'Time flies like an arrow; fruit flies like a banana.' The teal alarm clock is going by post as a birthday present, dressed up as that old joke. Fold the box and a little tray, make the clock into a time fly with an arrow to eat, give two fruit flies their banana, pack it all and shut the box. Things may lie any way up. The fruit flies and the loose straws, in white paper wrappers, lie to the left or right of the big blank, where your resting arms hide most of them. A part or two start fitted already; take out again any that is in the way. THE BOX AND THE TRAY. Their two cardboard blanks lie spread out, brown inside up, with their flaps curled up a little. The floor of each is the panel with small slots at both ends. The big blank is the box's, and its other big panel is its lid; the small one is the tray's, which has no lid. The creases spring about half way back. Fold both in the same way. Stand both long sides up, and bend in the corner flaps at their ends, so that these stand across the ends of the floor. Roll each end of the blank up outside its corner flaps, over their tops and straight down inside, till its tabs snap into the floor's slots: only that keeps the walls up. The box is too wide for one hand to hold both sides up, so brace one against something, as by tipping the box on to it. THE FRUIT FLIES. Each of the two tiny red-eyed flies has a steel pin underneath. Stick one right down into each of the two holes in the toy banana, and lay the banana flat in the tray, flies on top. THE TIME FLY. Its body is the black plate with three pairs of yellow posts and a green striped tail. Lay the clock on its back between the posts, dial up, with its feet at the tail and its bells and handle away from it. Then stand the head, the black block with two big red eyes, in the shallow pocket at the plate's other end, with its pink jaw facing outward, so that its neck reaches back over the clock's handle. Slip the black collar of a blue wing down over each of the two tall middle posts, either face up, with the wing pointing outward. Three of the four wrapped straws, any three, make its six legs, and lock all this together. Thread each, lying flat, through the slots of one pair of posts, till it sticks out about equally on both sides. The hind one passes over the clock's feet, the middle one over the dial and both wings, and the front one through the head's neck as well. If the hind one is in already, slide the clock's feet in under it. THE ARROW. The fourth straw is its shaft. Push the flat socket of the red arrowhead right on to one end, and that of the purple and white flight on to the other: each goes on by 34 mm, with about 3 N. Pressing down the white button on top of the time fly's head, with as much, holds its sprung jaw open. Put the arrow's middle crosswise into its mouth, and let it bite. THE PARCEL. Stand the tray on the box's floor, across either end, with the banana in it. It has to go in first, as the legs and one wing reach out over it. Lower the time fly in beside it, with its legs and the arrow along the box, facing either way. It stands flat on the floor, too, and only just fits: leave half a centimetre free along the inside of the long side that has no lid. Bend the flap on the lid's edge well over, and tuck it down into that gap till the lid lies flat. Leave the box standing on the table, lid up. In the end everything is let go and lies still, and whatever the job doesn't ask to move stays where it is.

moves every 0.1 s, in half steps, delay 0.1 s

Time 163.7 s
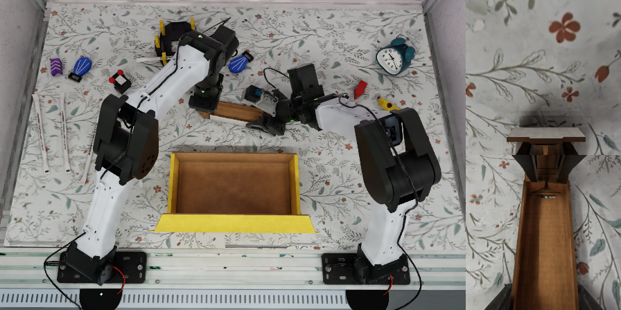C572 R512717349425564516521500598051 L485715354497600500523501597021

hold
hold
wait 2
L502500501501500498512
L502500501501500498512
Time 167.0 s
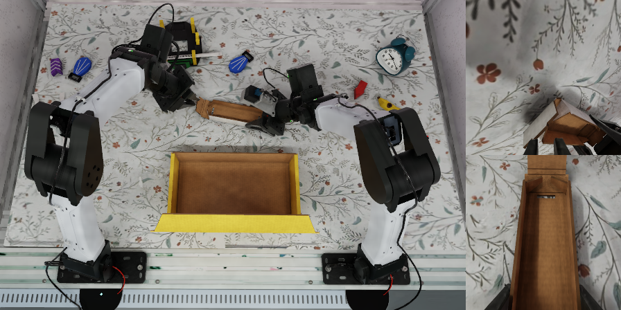C572 R512717349425564516520500598051 L477708357551585512571450550011

L491462524540550468500
L490470520540550468500
L491478518537550469500
L488484519535550469500
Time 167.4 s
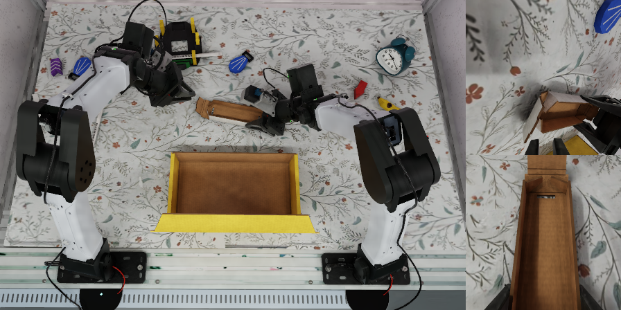C572 R512717349425564516520500598051 L475705358566575510571434526011

L488484519535548469500
L485482516535548469490
L485480511534548468490
L491480507526536476500
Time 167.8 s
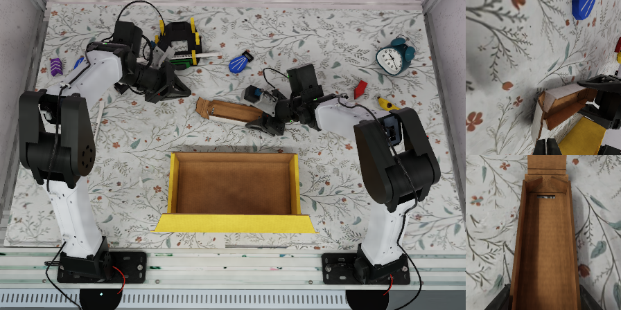C572 R512717349425564516520500598051 L473706361577564503564423503001

L493482502517524483500
L497482497511512489500
L497482503510506491500
L495486507509504493500
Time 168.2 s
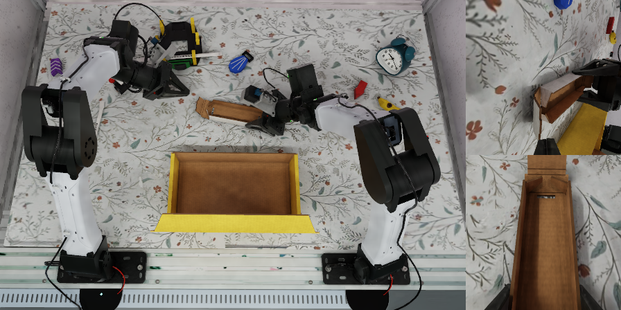C572 R512717349425564516520500598051 L472705361581559497559420491000

L495486509507502494500
L495488509507502494500
L494488511507500494500
L494488511507500494500
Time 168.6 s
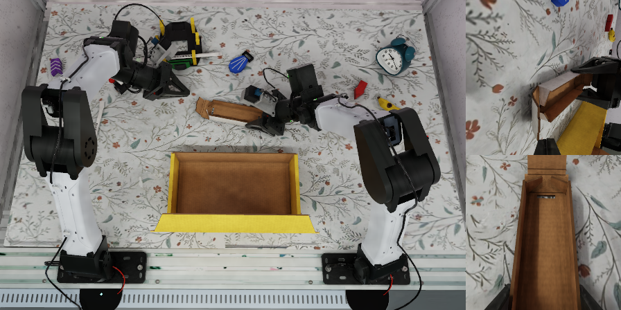C572 R512717349425564516520500598051 L472705360581559497558419490000

L494488511507500494500
L494488511506500496500
L493488512506500496500
L493488512506500496500
L492502505507500494500
L490518498507500494500
L494530493507500494500
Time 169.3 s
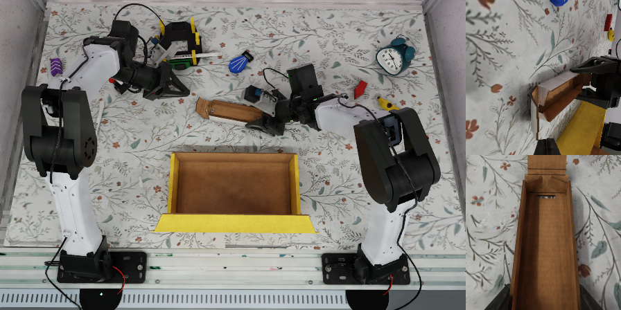C572 R512717349425564516520500598051 L473705360581558496558419490000

L497530492506500496500
L497516501508500495500
L503508508512500496500
L506506507510498497500
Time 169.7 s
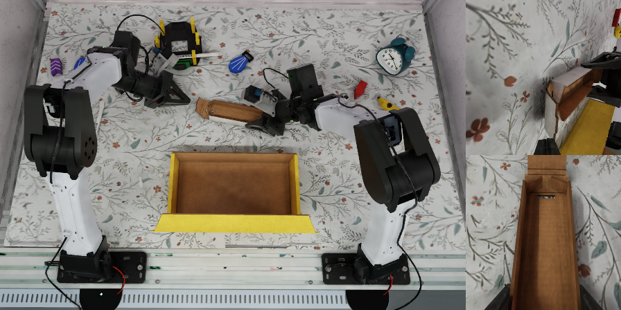C572 R512717349425564516520500598051 L472710357581558496558419490000

L507506505509498499500
L509502505509498499500
L511500506509498499500
L510500508510498502500
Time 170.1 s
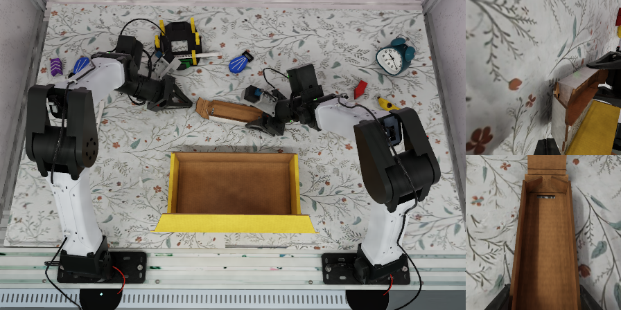C572 R512717349425564516520500598051 L473713356581558496558419490000

L505496510508498501500
L499490513510498502500
L495488513508498501500
L495488513508498501500
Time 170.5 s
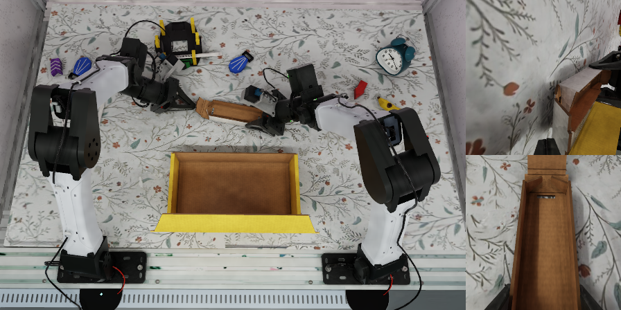C572 R512717349425564516520500598051 L475715355581558496558419489000

L493488512508498501500
L493488512508498501500
L493488512508498501500
L493488512508498501500
L493488512508498501500
L494488511508498501500
L496488509506498500500
L498488506
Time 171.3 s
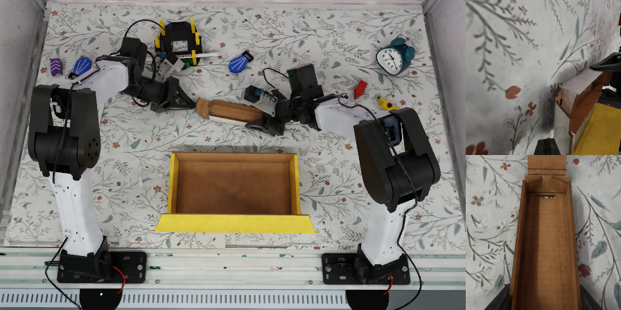C572 R512717349425564516520500598051 L475715356581559497558419488000

L499488504
L499488502
L499488502
L497488501
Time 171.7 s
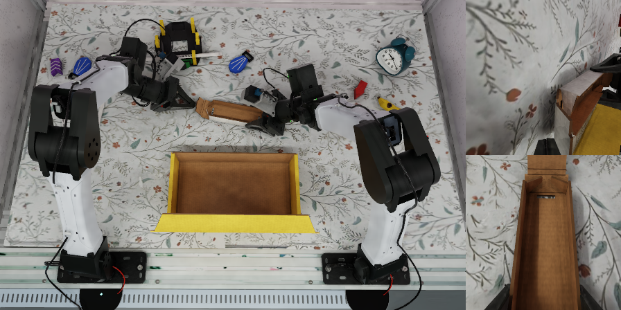C572 R512717349425564516520500598051 L475715357581559497558420488000

L497488501
L497486501
L497486501
L499486504
L499486502
L499486502
L497486503
L497486503
L499486502
L499486502
L499486502
L497486503
L497486501
L499486502
L499486502
L499486502
L497486503
L497486503
L497486503
L499486502
L499486502
L499488502
L499490502
L499490502
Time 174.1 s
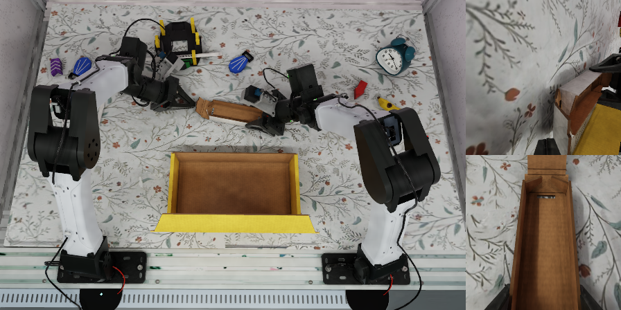C572 R512717349425564516520500598051 L475714357581559498558420488000

L499490502
L509490499
L519492496
L516494497
L519494496502500501514
L519494496500500500506
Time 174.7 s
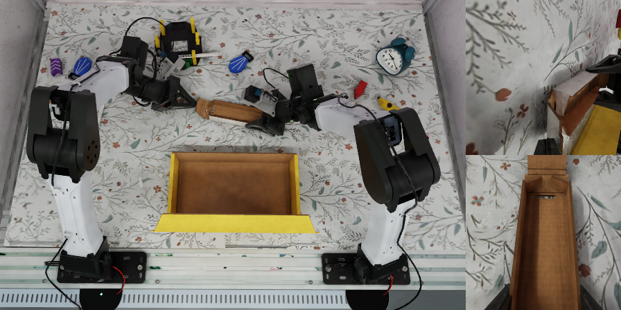C572 R512717349425564516520500598051 L476713356581559498558420488000

L519494496
L522488498502500501500
L525486497503500503500
L520488497
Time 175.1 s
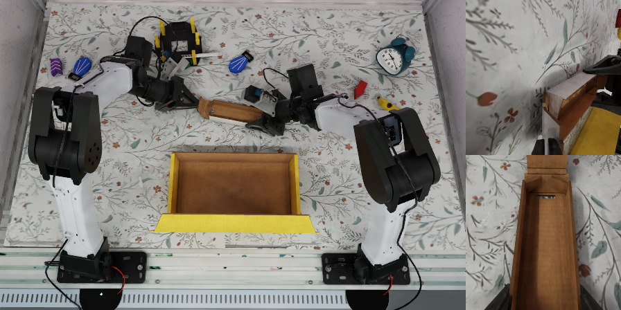C572 R512717349425564516520500598051 L479713356580559499559420488003

L513490499
L506496500
hold
hold
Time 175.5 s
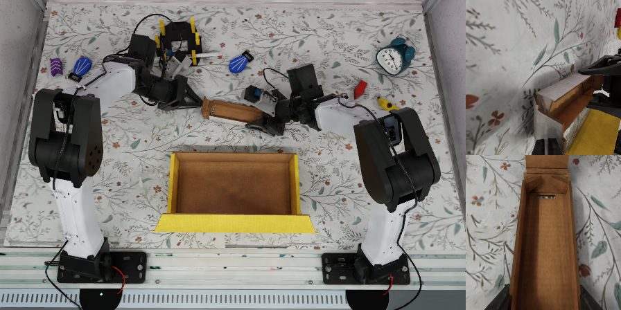C572 R512717349425564516520500598051 L481711356580560499560421487003

L507500498500500500508
L511502498501500503508
L517502496501500503512
L521500495501500503508
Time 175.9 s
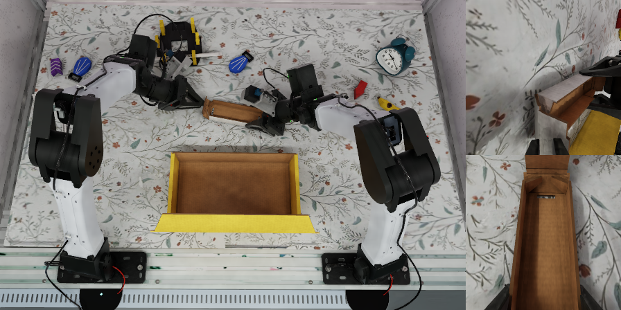C572 R512717349425564516520500598051 L481712356579561499560421487012

L523502496502500505511
L520504497504498506508
L519504496505498508500
L515508499508496514500
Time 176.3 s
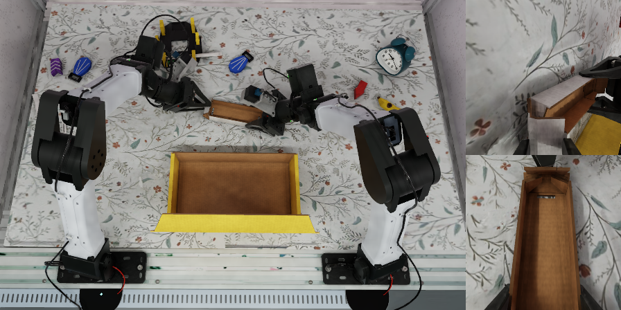C572 R512717349425564516520500598051 L484712355578563500562423487025

L518512498510496519500
L517512500509496516500
L517512500507498511500
L515514499502500505500
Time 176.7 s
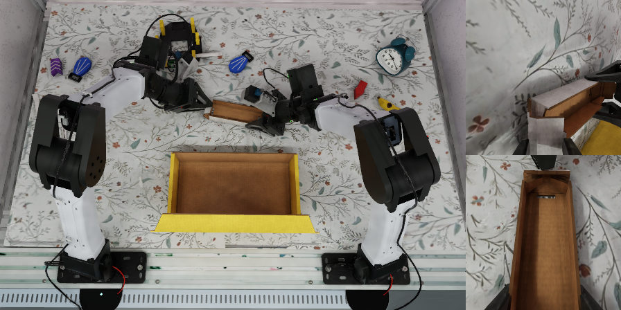C572 R512717349425564516520500598051 L485712355573569504568428486025

L513514499
L513514499
L513512499
L513512499
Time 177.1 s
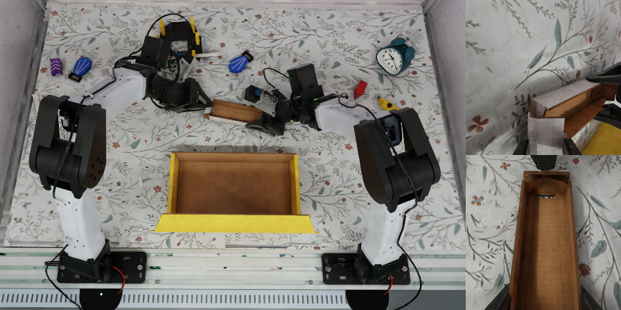C572 R512717349425564516520500598051 L485712355571570505570430486025

L513512499
L511512498
L511512498
L511512498
L511512498
L511512498
L511512498
L510512497
L510512497
L511512498
L511512498
L511512498
L511512498
L510512497
L510512497
L510512497
L511512498
L511512498
L510512497
L510512497
L511512498
L511512498
L511512498
L510512497
L510512497
L510512497
L511512498
L511512498
L510512497
L510512497
L510512497
L510512497
L510512497
L511512498
L510512497
L510512497
L510512497
L511512498
L510512497
L510512497
L510512497
L510512497
L510512497
L511512498
L510512497
L510512497
L510512497
L511512498
L510512497
L510512497
L504506500500502500489
L497500503500498500489
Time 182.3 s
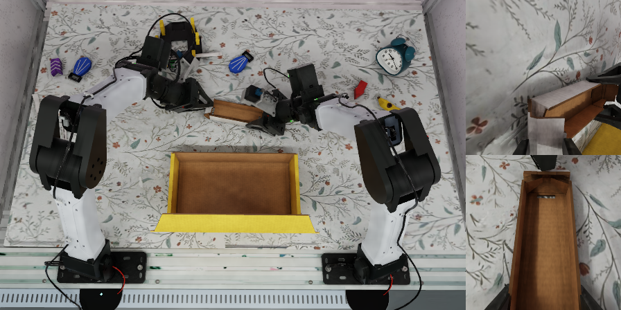C572 R512717349425564516521500598051 L485712355571570506570430486025

L495492502500500500494
L490486503
L488480504
L485474505
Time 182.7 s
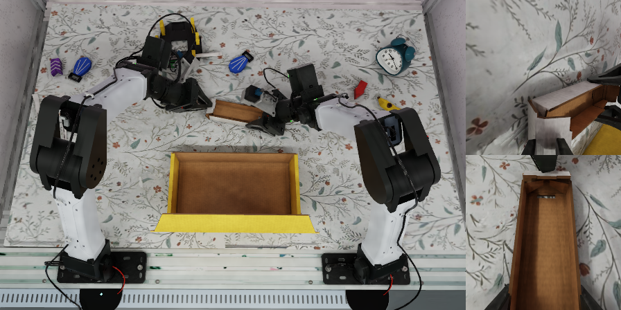C572 R512717349425564516521500598051 L485712355571570506570430486015

L478458507
L473442509
R505500504 L470430510
R509500505 L465424513
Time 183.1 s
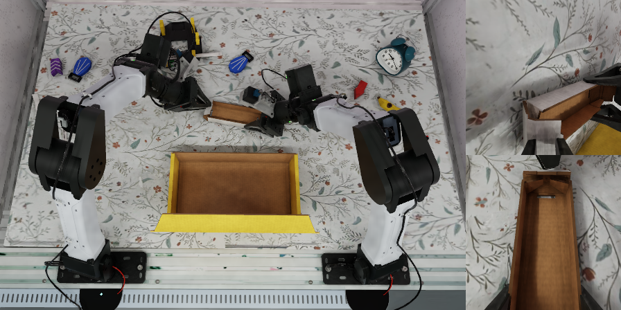C572 R511717348425564515519500598051 L484709355570571505571431487015

R508500507 L453442516500502489495
R508500507 L449462517496504483495
R508500507 L453478512493506480500
R508500507 L462496509491508479491
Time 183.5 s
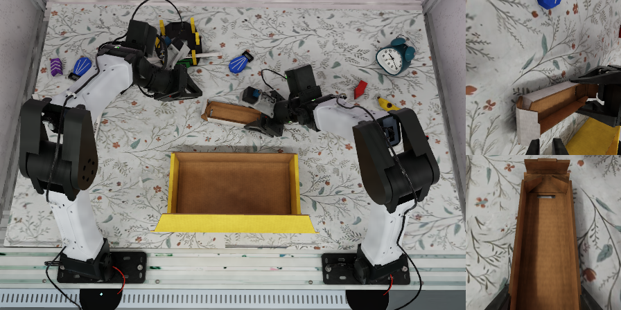C572 R511717348425564515519500598051 L479701358572569507569429485010

R508500507 L474514505488510481491
R508500507 L478522500487508482500
R507500505 L478518500489506483500
R505500504 L480510503491506484500
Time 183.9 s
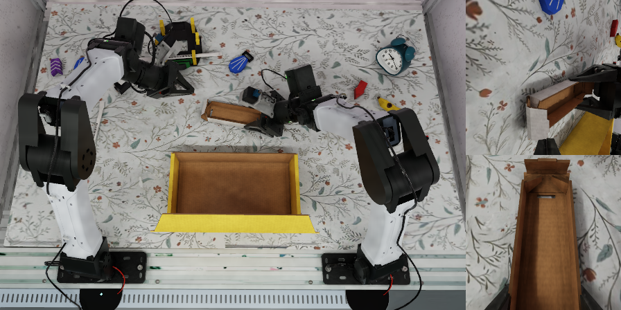C572 R511717348425564515519500598051 L475702360577564503564424485000

R505500504 L479506509492506482500
R505500504 L479508509492504482500
R505500504 L480510503491504484500
R505500504 L484508498490502488500
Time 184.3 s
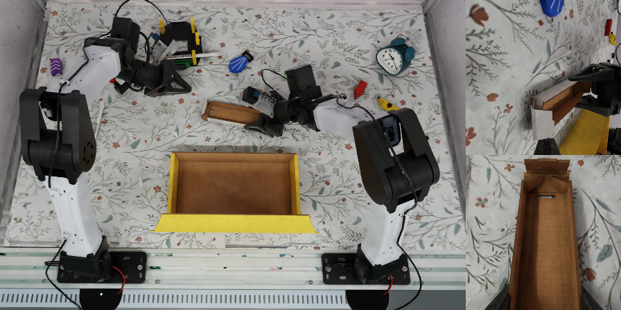C572 R511717348425564515519500598051 L474703362580560501560421485000

R505500504 L487502499493502491500
R503500503 L490500498495502492500
R503500503 L489502500495500492500
R503502503 L489502500492500493500
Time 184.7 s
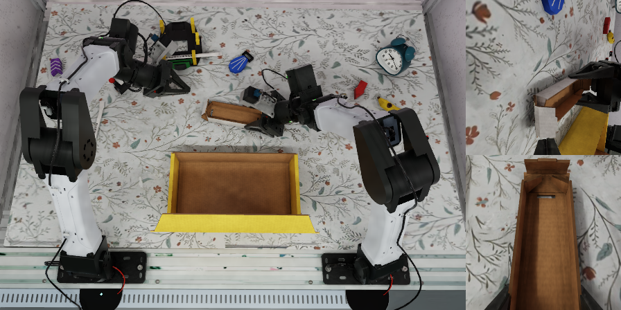C572 R511717348424564514519501598051 L473704361581559500558420485000

R503502503 L489504500492500493500
R501502503 L489502500492500493500
R501500503 L489504500494500493500
L489506500492498493500
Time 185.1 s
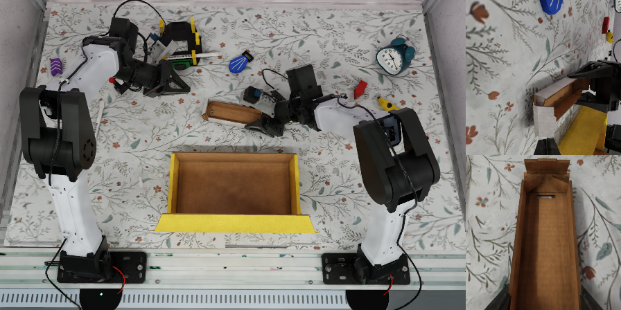C572 R511717348424564514519501598051 L473703361581559500558420485000

L489506500494498493500
R500500504 L489506500494498493500
R501502503 L489506500492498493500
L489506500492498493500
L489506500492498493500
L489506500492500493500
L489506500492500493500
L489506500494500493500
L492502499496500494500
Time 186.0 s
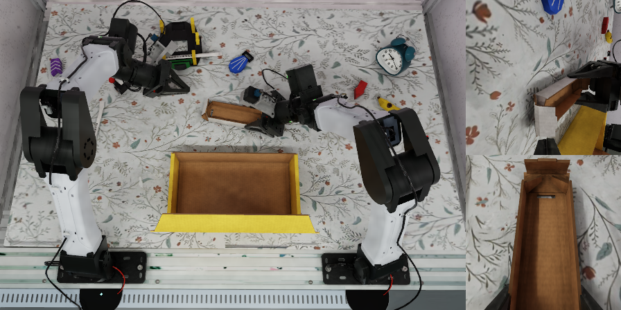C572 R511717348424564514519501598051 L473704362582558499557419486000

L492500499
L492502499
L492502499
L492502499
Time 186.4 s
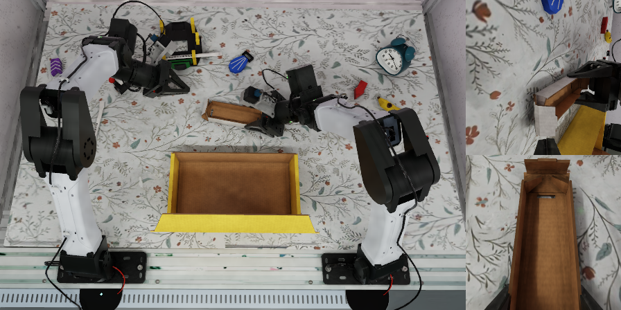C572 R511717348424564515519501598051 L473704362582557499557419486000

L492502499
L492502499
L494502500
L496502499
hold
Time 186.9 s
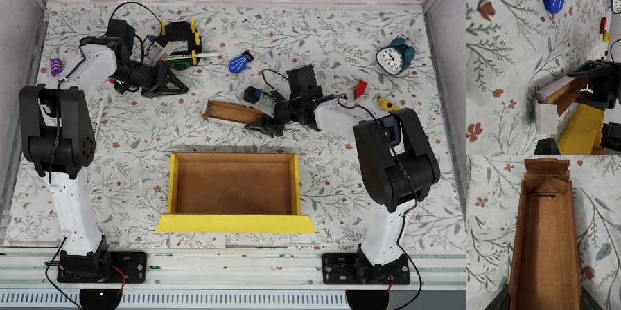C572 R511717348424564515519501598051 L471704361583556499556418487000

hold
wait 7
L498514493499498502500
L496528483
L498538476
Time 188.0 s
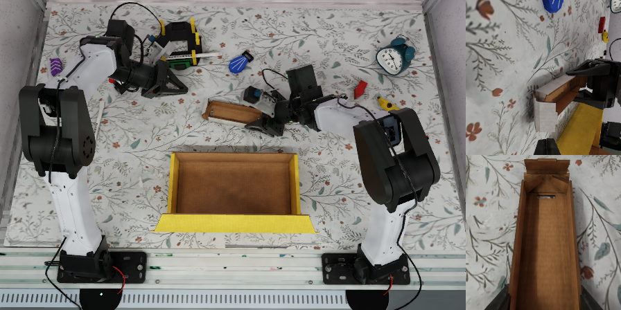C572 R511717349425564515520500598051 L472704361583556498555418487000

L503536475
L504518489
L510508495507498503500
L511504498507496503500
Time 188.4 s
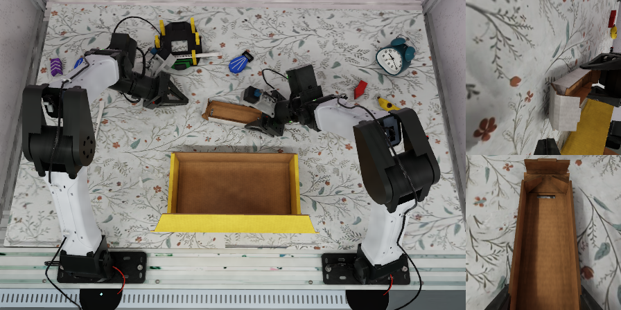C572 R511717349425564515520500598051 L471711357583556497555417489000

L512504496505496504500
L517500496504498506500
L518494498506498507500
L517498496506498507500
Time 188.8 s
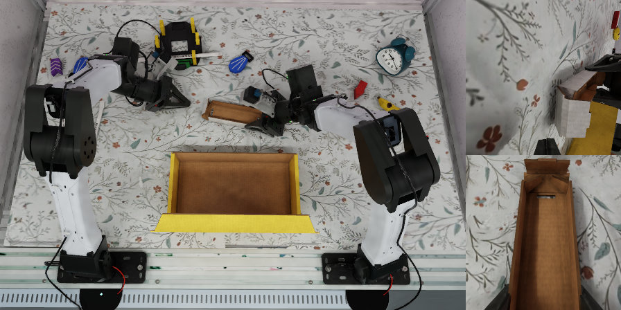C572 R511717349425564515520500598051 L473714357583556498555417490000

L511498493505498508500
L505492498506498507500
L504488501508498507500
L501486503506498507500
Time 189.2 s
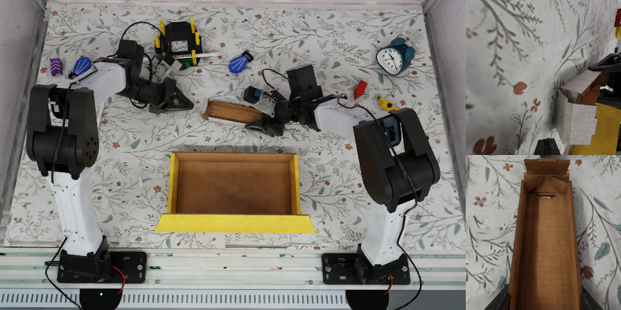C572 R511717349425564515520500598051 L474715356583556497556418490000

L502486501506498507500
L501486498506498507500
L503486499506498507500
L503486499504498506500
L503484499504498506500
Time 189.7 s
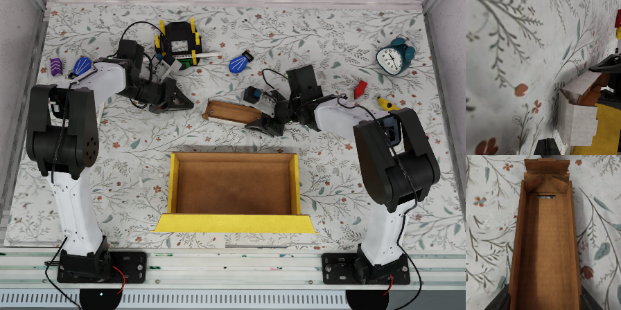C572 R511717349425564515520500598051 L474715356583556498556418489000

L503484499504498506500
L503484499504498506500
L503484499504498506500
L503484499506498507500
L501486498505498504500
L499490502
L497496501
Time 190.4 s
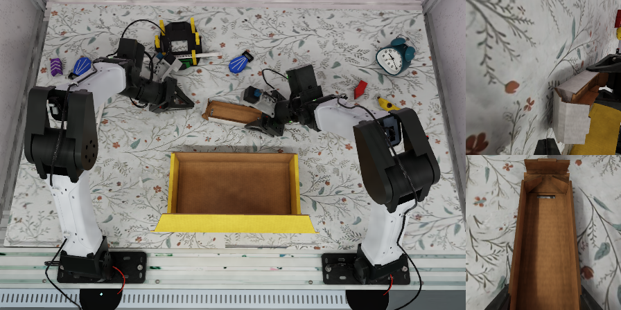C572 R511717349425564515520500598051 L475714356582558499557419489000

L497500501
hold
L507500498
L516500497
L523496496503500503514
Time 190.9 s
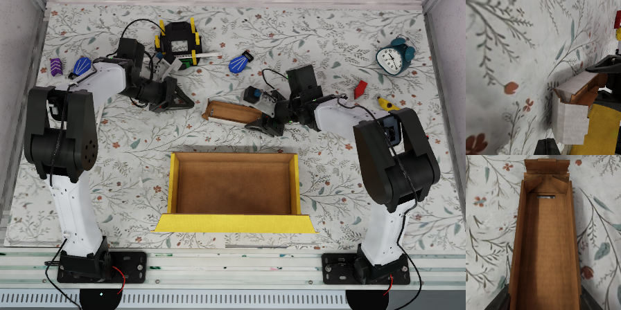C572 R511717349425564515520500598051 L475714356582558499557419489000

L523490496503500503506
L520486499
L517482500505498504500
L517482500504496506500
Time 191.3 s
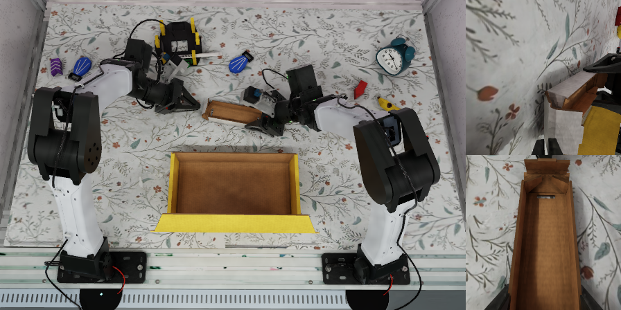C572 R511717349425564515520500598051 L479713355581558498558419488003

L513486501504498506500
L507490503
L500496504
L498496506
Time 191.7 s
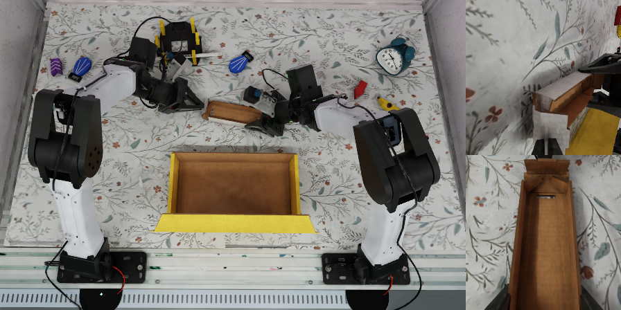C572 R511717349425564515520500598051 L481712354580559498559420488003

L498496506
L498496506
L498496506
L498494506
L499494504
L499494504
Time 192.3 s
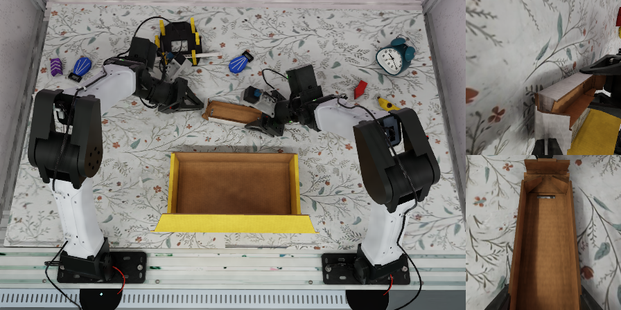C572 R511717349425564515520500598051 L481712354580560499560421488003

L499494502
L499496502
L499496502
L499496502
L499496502
L499496502
L499496502
L499496502
L499496502
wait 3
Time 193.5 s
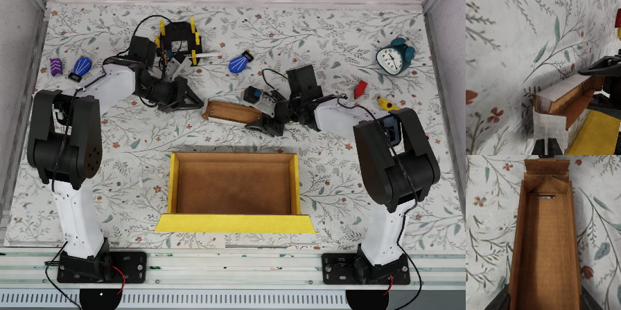C572 R511717349425564515520500598051 L481711355580560500560421487003

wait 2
L505502498500500500508
L510502495500500500508
L515502495499500502512
L519502494501500503508
